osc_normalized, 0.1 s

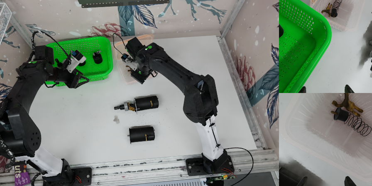R 419 -44 106, 24 7 -97, 74 -67 13, 48. L 410 224 152, 31 -58 -76, -77 -62 16, 50. Camera -43 -7 847, 45 -3 -89, -8 -100 -1

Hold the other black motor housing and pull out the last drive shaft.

[-0.025, -0.003, 0.005, 0.015, 0.019, -0.084, -0.03, -0.058, -0.062, -0.021, -0.027, -0.004, -0.077, -0.07]
